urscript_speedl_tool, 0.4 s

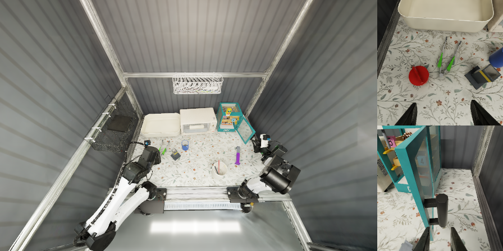R 504 738 448, -16 26 95, 99 2 16, 25. L -237 674 306, -11 71 69, 99 -1 17, 61. Camera 882, -1 77 63, 100 1 0

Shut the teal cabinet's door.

speedl(in_tool([0.000, -0.001, 0.038, -0.02, -0.01, 0.01]), a=5) # right
rq_move(184) # right
speedl(in_tool([0.000, 0.000, 0.000, 0.00, 0.00, 0.00]), a=5) # left
rq_move(89) # left
